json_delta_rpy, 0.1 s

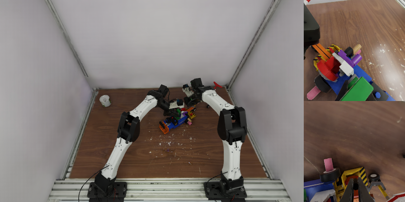R 515 -183 89, 40 18 -90, 39 -92 -1, 10. L 415 -101 98, -19 -76 -62, -97 23 2, 22. Camera -110 37 879, 64 3 -77, 1 -100 -4

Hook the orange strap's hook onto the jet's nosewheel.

{"right": {"position": {"x": 0.6, "y": 0.2, "z": -0.3}, "grip": 0.07}, "left": {"position": {"x": -0.4, "y": 0.4, "z": 0.0}, "grip": 0.00}}
